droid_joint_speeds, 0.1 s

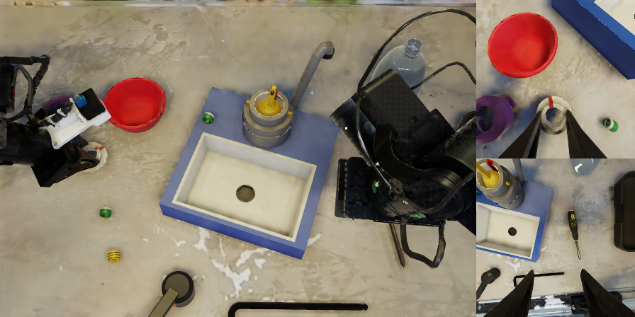R joints 37 75 69 -68 13 41, 236 -168 173, 34 -3 -94, -9 -100 0, 65. L joints 2 100 56 -25 28 56, 367 243 44, 34 -46 -82, -85 -52 -6, 35. Camera 4 0 696, 48 0 -88, 0 -100 0

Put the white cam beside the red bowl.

[0.00, 0.00, 0.00, 0.00, 0.00, 0.00, 0.30, 0.01, -0.02, -0.05, 0.06, 0.02, 0.00, 1.00]
